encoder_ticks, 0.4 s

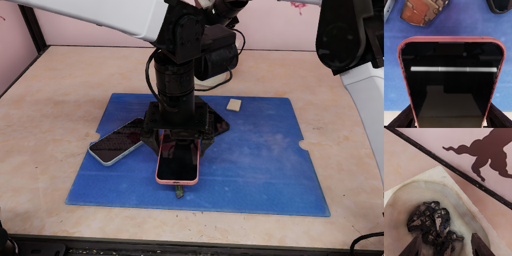R joints 27 138 126 -32 1 -9, 570 -11 141, 65 32 -68, 54 -83 13, 55. L joints -53 104 77 -62 1 -54, 194 35 70, 0 -1 -100, 0 -100 1, 75. Camera -154 -1 445, 74 3 -68, 4 -100 0
2361,3614,3482,1688,2060,1942,55,1442,3232,2923,1342,2056,1437,75

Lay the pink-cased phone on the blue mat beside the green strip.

2361,3614,3482,1688,2060,1942,55,1377,3388,3065,1347,2054,1288,34
